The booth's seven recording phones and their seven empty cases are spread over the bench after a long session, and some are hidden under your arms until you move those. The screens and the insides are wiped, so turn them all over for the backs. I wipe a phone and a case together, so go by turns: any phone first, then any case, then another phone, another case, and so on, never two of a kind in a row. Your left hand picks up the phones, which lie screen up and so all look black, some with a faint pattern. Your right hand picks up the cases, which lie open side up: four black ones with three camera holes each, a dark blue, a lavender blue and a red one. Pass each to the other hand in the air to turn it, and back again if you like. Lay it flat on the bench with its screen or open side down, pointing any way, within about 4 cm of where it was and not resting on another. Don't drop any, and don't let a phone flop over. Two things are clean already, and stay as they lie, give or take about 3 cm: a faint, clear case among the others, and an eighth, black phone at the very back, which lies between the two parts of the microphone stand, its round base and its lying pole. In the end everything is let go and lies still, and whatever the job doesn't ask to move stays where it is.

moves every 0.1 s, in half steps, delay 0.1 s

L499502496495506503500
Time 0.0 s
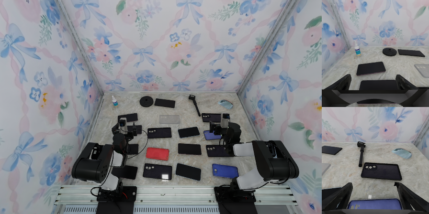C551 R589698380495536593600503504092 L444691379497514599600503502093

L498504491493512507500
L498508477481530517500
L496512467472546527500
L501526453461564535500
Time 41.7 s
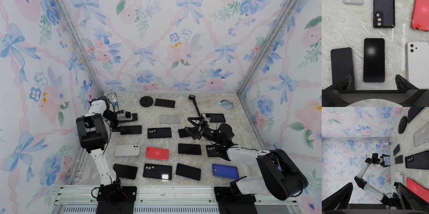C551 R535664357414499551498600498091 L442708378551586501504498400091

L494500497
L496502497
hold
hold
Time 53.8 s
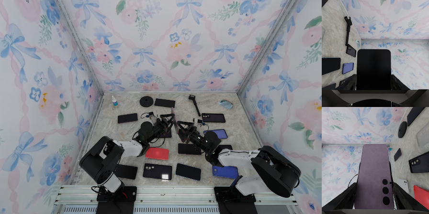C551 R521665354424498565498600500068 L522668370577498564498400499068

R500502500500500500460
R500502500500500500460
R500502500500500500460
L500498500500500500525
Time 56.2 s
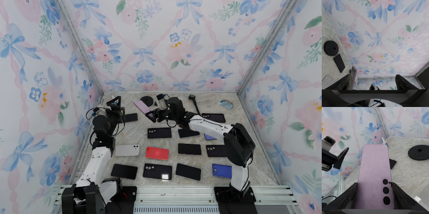C551 R476671378415541533549541577068 L448645383521495598499400495091

R403648498544414441490 L496502497492500499500
R426656472538412450490 L496496497
R443656457534412458490 L496492497
R467648447522426468490 L496490497
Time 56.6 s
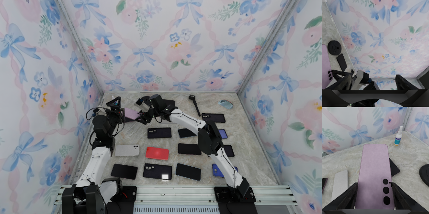C551 R460692382418556514522508597068 L448647383521498598499400498091

R483638448513442476490 L498490498
R496618455501462484490 L498496498
R498592469496476491490
R498558477493484497490 L500504500
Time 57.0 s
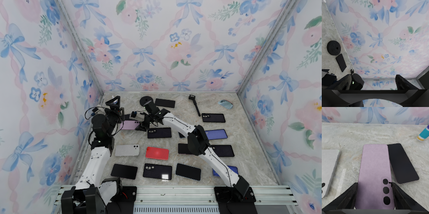C551 R458712378424565502501498600068 L447645383521498598498400498091

R495534481491488502490
R498520479489492502490
R498516479487492504490
R500520480487494502490
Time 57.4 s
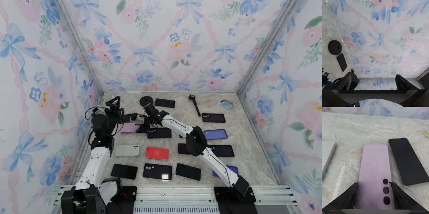C551 R458715379424565502499496600068 L447646383521499598498400499091

R500524478486494501490
R500524478486494501490
R502526478486494501490
R502526476486494499490
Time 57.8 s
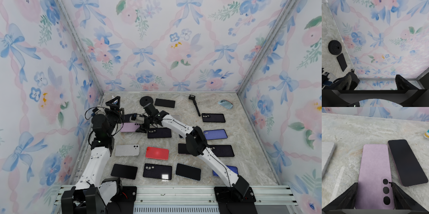C551 R458715379423564502499495600068 L447646383521499598498400499091

R502526476484494499490
R502522476484494499490
R502522478484494499490
R502518480486496499490
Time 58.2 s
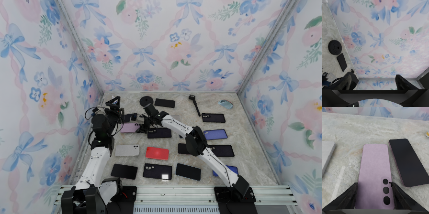C551 R458716378423564501498496600068 L447646383521499598498400499091

R503510484490496500490
R504502491494498499490
R503502494
R505504497
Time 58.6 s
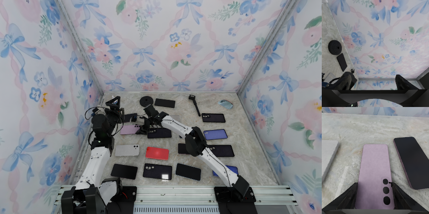C551 R458718376423564496496500600068 L447646383521499598498400499091

hold
hold
hold
R502500502500502500524
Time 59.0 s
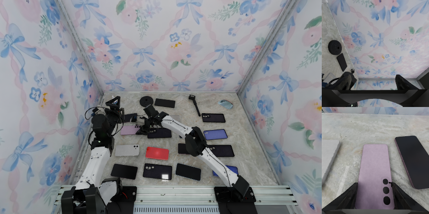C551 R458718376423564496495501600068 L447646383521498598498400499091

R502500502500502500524
R502492500500502500522
R506482501
R514448499
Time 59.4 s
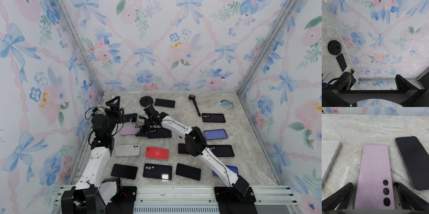C551 R457718376422563495495502600091 L447645383521498598498400498091

R519416495
R542400502502504490500
R563392510505504487500
R604422511506506477500
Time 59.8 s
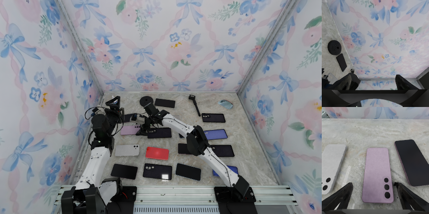C551 R459710374423564494495503600091 L447645383521498598498400498091

R643462519506508467500
R673492512506508458500
R678500507510506459500
R676502486510500459500
